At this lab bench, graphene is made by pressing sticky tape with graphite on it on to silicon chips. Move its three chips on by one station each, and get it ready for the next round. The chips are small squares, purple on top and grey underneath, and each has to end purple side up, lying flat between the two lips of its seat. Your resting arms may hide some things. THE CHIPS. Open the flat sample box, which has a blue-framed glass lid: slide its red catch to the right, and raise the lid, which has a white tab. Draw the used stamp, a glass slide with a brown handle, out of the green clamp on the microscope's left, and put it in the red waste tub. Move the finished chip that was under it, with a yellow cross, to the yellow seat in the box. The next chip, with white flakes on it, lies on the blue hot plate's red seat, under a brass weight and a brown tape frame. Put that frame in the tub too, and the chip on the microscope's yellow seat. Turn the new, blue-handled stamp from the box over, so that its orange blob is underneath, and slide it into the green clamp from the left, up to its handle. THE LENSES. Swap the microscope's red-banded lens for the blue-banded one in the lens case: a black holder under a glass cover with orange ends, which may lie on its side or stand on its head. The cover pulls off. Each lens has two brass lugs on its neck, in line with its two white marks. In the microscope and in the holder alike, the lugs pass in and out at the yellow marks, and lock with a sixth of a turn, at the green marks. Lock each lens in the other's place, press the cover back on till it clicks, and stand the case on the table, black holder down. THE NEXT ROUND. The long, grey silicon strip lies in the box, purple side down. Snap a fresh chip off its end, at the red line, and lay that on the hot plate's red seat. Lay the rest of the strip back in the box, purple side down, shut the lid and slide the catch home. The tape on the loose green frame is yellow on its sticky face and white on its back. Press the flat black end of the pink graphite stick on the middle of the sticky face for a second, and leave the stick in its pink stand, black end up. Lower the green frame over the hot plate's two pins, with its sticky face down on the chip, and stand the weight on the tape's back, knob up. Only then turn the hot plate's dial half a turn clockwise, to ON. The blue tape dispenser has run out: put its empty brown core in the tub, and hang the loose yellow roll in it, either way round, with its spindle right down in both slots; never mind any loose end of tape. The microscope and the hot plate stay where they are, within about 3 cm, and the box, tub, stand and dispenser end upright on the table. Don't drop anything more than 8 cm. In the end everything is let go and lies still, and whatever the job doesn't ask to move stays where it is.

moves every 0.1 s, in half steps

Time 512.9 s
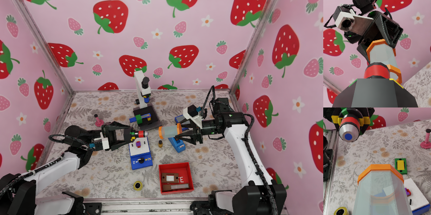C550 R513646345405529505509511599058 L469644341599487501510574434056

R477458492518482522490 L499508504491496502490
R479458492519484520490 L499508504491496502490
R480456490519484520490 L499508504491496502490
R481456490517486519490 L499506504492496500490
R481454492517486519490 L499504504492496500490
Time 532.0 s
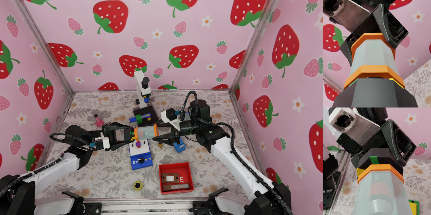C550 R490641340401516495495498600058 L468645341599488502510572431056

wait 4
R496500501
R492500500
R488500500
R484500499
R484500499
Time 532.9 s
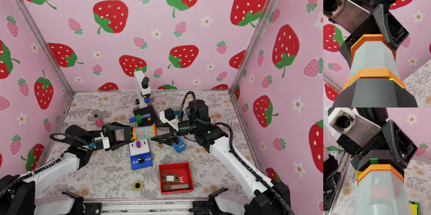C550 R488641340401516495494498600058 L468645341599488502511572432056

R484500501
R487500502
R494500501
R496500499
hold
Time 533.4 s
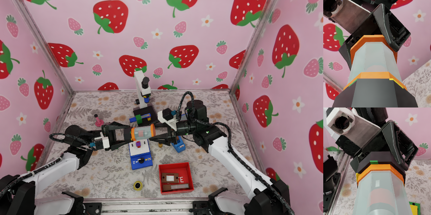C550 R487641340401516495495498600058 L468645341599488503511572432056

hold
hold
hold
hold
hold
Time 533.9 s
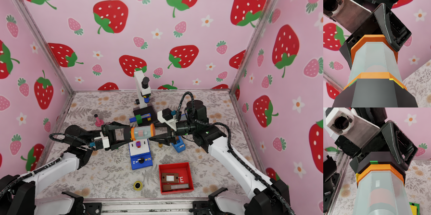C550 R487641341401516496495498600058 L468645342599488504511572432056

hold
L503500496
L503500496
R494500499 L503500496
R490502500 L503500496
R484502499 L503502496
R482504501 L503502494
R478504500 L505504495
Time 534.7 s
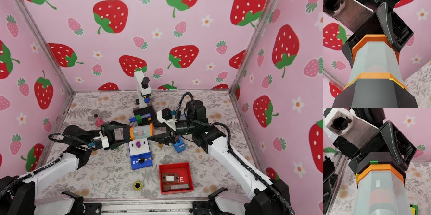C550 R486640341401515496496496600058 L467644342599487505513573433056

R476508499 L507506495
R478508498 L509508496
R480508498 L511508494
R482508499 L511508494
R482508499 L511508494
R482508499 L511508494
R482508499 L511508494
R482508497 L511508494
R482508497 L511508494
R482508497 L513508494
R482508497 L513508494
R488506500498496498490 L513508494
R493502503 L513508494
R497500504501496496490 L513508494
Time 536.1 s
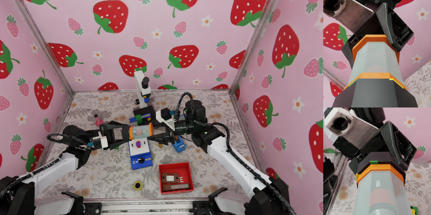C550 R485640341401515496495496600058 L467644342599487505513573433056

R501498506 L513508494
R499498506 L513508494
R499500506 L514508492
R499500504 L512508492
R499500504 L512508492
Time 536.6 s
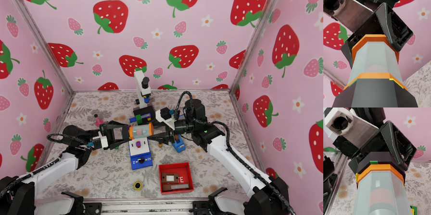C550 R485640341401516496495495600058 L467644342599487505513573433056

R499500504 L514508492
R499500504 L514508492496504501490
R499500504 L512508492496504501490
R499500504 L512508492498504502490
R499500504 L512508492498504502490
R499500504 L512508492498504502490
R499500504 L512508492496506501529
R499500504 L512508492496504501529
R499500504 L511508494496504501525
R504490503 L504508503
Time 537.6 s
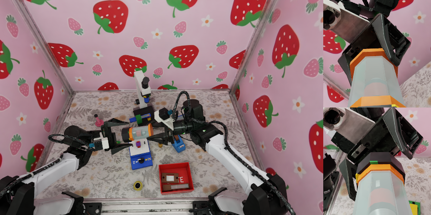C550 R485643342402518495494499600058 L468644341599487502511573433084

R504482501506498503490 L501508504
R504480501507498503490 L501508504
R504482501506498503490 L501508506
R504482501506498503490 L501508506
R504482501506500503490 L475512505
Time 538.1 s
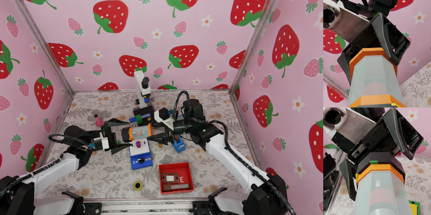C550 R485642342402518495494498600058 L468644340599487502511573433084

R504484501 L448516506
R504484501 L424512512495492503500
R504484501 L416506512495490503500
R521492506496508497490 L421492519495484503500
R541500510489516492490 L426484526496478501500
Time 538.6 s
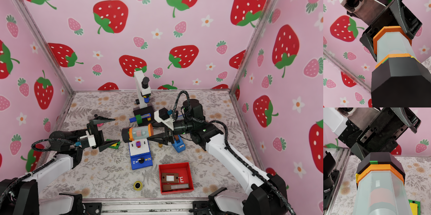C550 R485642342402518495494499600058 L455643344599487511517574435084

R545504509488520490490 L440484527494480501500
R555506511486524487490 L439476531494476501500
R557510509482524486490 L436470539494474501500
R553514510482524486490 L438470539494474501500
R555516511481524484490 L436472545492472498500
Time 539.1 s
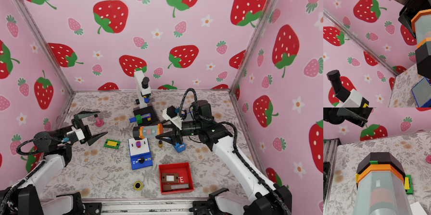C550 R495647345404528508511511599058 L441637351595487530529575441084

R555516509481524484490 L432476548490470498500
R554512506483522484490 L436478547490472498500
R560516505481526484490 L457484534492482498500
R566522507477528481490 L477496522493490497500
R574526508474532479490 L489502516493494497500
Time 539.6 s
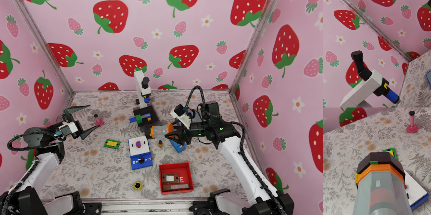C550 R506652348411541520531522592058 L433634355591488541536574443084

R578528509472534478490 L489502514494494497500
R576532506470534478490 L489502514494494497500
R576534506468534478490 L489502514494494497500
R576536506466534477490 L490502512494494497500
R576538508466534477490 L490502512496494497500
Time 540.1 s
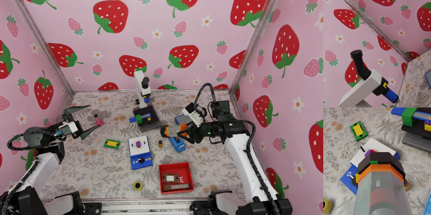C550 R521657352425559531556530577058 L433634356590488541536573442084

R576540506464534477490 L490500512496494497500
R577542504463534479490 L490500512496494497500
R577540504463534479490 L490500512496494497500
R577538504463536479490 L490500512496494497500
R575538504463536479490 L490500512496494497500
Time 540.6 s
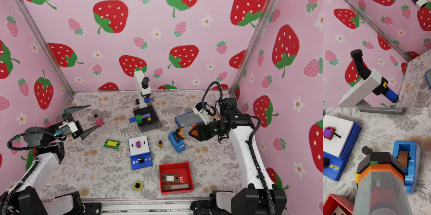C550 R536665356443576533576533556058 L433634356590488541536573442084

R577538504463538479490 L491500513496496497500
R577538503463540479490 L494500511
R579538503461540478490 L495498507
R579538503463540479490 L497498507
R579538503461542478490 L497498507
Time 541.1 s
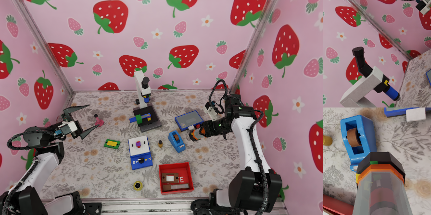C550 R550672360463589528591528531058 L432634356590488542537573442084

R580538499461542478490 L497498507
R580536497461542478490 L497498506
R580536495461542478490 L497498506
R580538495462544476490 L497498506
R581538493462544476490 L497498506
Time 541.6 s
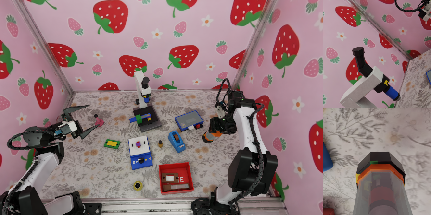C550 R564679364482597516598517503058 L432634356590488542537573442084

R581538491460544476490 L497498506
R580538489460544476490 L497498506
R572538485462542476490 L499498504
R551528477468532484490
R534532472478520490490
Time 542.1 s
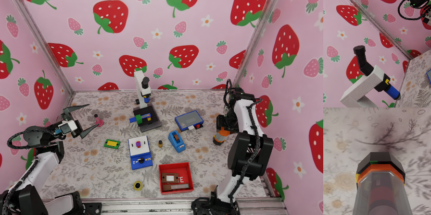C550 R576686368497600503598504481058 L432634357590488543538572442084

R520532469483512495490
R516538470486508497490
R512542470486508499490
R512540472486506499490
R511534476488506500490
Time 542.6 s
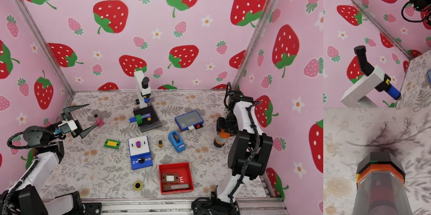C550 R577691367498600502598502479058 L432634357589488543538572442084

R509534475488506500490
R507528473486506499490
R507530473486506499490
R508530471486506499490
R506532469485506501490
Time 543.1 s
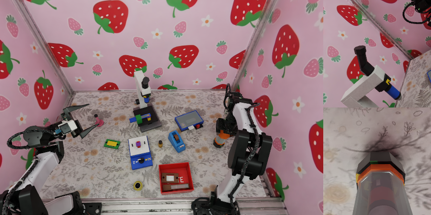C550 R578694368499600503598502478058 L432634357589487543538572442084

R506528469485504501490
R506522471485504501490
R506518471485504501490
R506518471485504501490
R506518469484504501490
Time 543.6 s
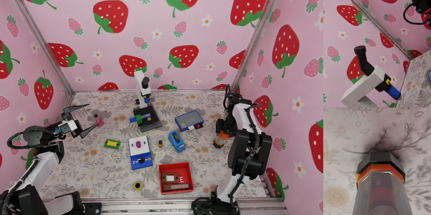C550 R578695368499600503598502478058 L432634357589487543538572442084

R506518469484504501490
R506516469484504501490
R506514469485504501490
R506514469485504501490
R506514471486504499490
R506514469485504501490
R506514469485504501490
R506514469485504501490
R506514469485504501490
R506514469485504501490
R504514470485504501490
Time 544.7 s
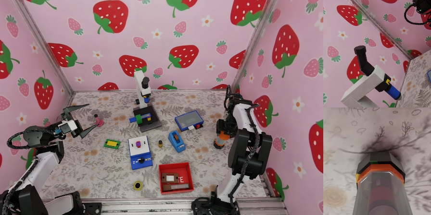C550 R579696367499600502597502477058 L432634357589487543538572442084

R501510474488502500490
R497506481492502500490
R498502487
R498502487
R498502487
R498502487
R498502487
R498502487
R498502487
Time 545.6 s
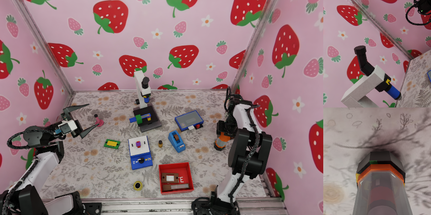C550 R579696366498600499597501476058 L432634357589487543538572442084

R498502487
R498502489
R498502489
R498502489
R498502489
R498502489
R498502489496500499529
R498502489496500499529
R498502491496498499525
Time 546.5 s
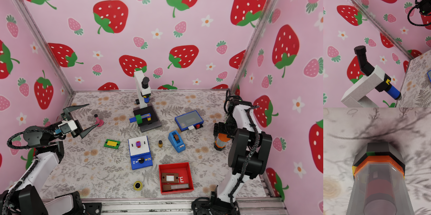C550 R578697363498600495597500475086 L432634357589487543538572442084

R500494508
R501492516508498500500
R501492518508498500500
R500492520508498500500
R500492520508498500500
R500476520510498500500
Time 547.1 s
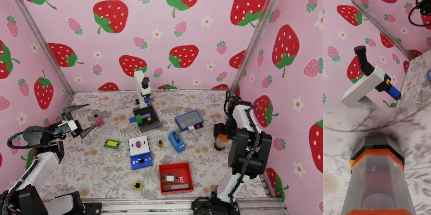C550 R578698362498600493597500475086 L432634357589487543538572442084

R502460521510498500500
R502442523510498500500
R501426525513498498500
R502406523513498498500
R501390518510498500500
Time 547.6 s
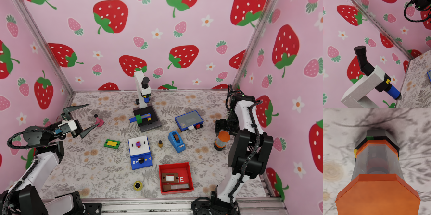C550 R579687363499600494597500475086 L432634357589487543538572442084

R486390518510494500500
R473406513510490502500
R444456506507480503486
R419490509511472504486
R422502514518472503492
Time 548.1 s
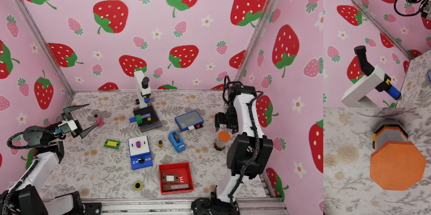C550 R571677362499600494599500484072 L432634357589487543538572442084

R422504524526470505488
R424506536531470506488
R423508542531470506494
R414510545533468508488
R409510548537468509488
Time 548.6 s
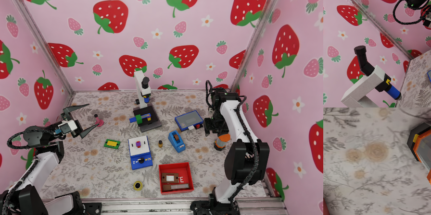C550 R558682361500600499600500502052 L432634357589487543538572442084

R414506547537470509494
R409504550537468511489
R406504553537468511489
R409504550534470513494
R403504547534468513500
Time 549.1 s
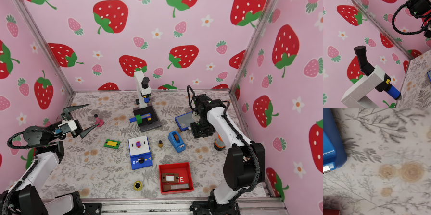C550 R543688362498600508598501521038 L432634357589487543538572442084

R405500547536468515500
R408498545534470515500
R428490545530476514500
R434486544530480514500
R439486541528480514500
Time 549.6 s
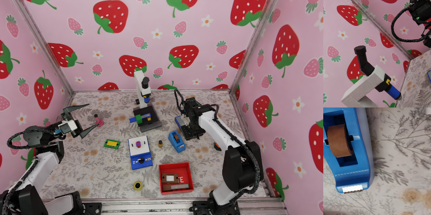C550 R532691364494599515594500534038 L432634357589487543538572442084

R438490535524480513500
R442486536524482513500
R449484535522484510500
R453486534520484510500
R453486532520484510500
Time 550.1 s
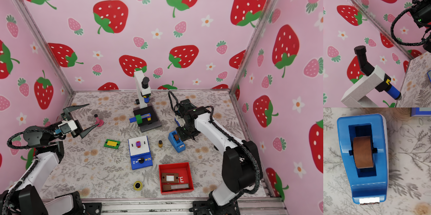C550 R527692365491598519591500541038 L432634357589487543538572442084

R455490532518484512500
R454490530518486512500
R457488531516486511500
R462488529517488509500
R468488528515490509500
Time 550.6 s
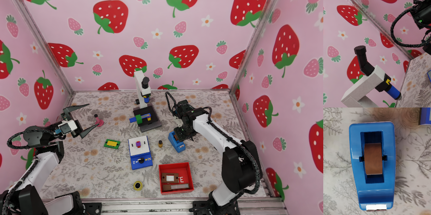C550 R524693365490597521590500544038 L432634357589487543538572442084

R470488529515492509500
R470488527513492509500
R470488527513492509500
R470488527513492509500
R470488527513492509500
R470488527513492509500
R472488527513492509500
R475488524513492509500
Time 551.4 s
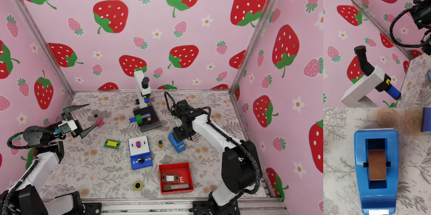C550 R523693366489597523589500545038 L432634357589487543538572442084

R482490521509496508500
R484490517507496505500
R487492514505496505500
R487492514505496505500
R487492514505496505500
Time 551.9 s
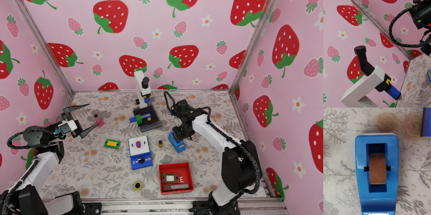C550 R522692367488596524589499546038 L432634357589487543538572442084

R487492514505498505500
R487492514505498505500
R487492514505498505500
R487492514505498505500
R487492514505498505500
R488492512505498505500
R490490510505498505500
R492490509503498505500
